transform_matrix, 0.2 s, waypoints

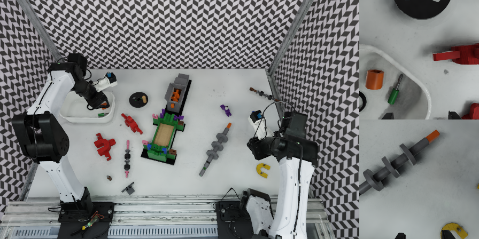R 195 -314 199, 49 17 -86, 36 -93 2, 28. L 419 272 148, 20 -28 -94, -79 -62 2, 45. Camera -119 -39 880, 52 -1 -85, -1 -100 1
right matrix: 0.796 0.359 0.488 0.195 0.319 -0.933 0.166 -0.314 0.515 0.023 -0.857 0.199; gripper: 0.028
left matrix: 0.583 -0.788 0.200 0.419 -0.736 -0.616 -0.281 0.272 0.344 0.016 -0.939 0.148; gripper: 0.045

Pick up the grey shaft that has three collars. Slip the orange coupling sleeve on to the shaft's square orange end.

right matrix: 0.719 0.519 0.462 0.207 0.445 -0.855 0.268 -0.298 0.534 0.013 -0.846 0.188
left matrix: 0.502 -0.836 0.222 0.432 -0.758 -0.549 -0.353 0.295 0.418 0.009 -0.909 0.151; gripper: 0.046
